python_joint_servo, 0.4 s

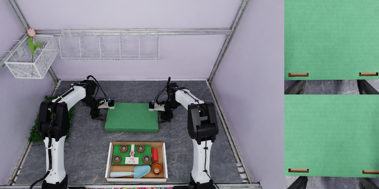R joints 9 122 92 -56 -26 -79, 402 -168 34, 0 44 -90, 100 -4 -2, 77. L joints -9 128 103 -62 27 83, 420 162 38, -4 -45 -89, -100 4 2, 78. Camera -128 -54 864, 65 -1 -76, -1 -100 0
right.servo_j([0.151, 2.127, 1.607, -0.983, -0.451, -1.375])
right.gripper.move(0.077)
left.servo_j([-0.155, 2.235, 1.793, -1.089, 0.466, 1.447])
left.gripper.move(0.078)

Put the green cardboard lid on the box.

right.servo_j([0.160, 2.125, 1.601, -0.970, -0.469, -1.375])
right.gripper.move(0.078)
left.servo_j([-0.176, 2.220, 1.761, -1.052, 0.492, 1.422])
